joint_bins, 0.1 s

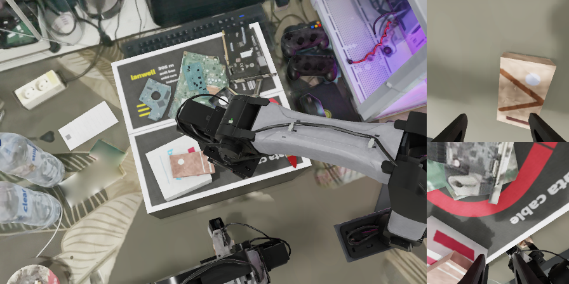R joints 50 111 84 -62 1 94, 228 -29 277, 0 1 -100, -69 -72 0, 34. L joints -87 133 55 -23 1 -89, 16 52 61, -1 21 -98, 2 -98 -21, 71. Camera 81 56 1038, 25 -7 -97, -28 -96 0

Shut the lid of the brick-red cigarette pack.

129 130 131 128 128 128 94 128 123 118 143 128 130 223
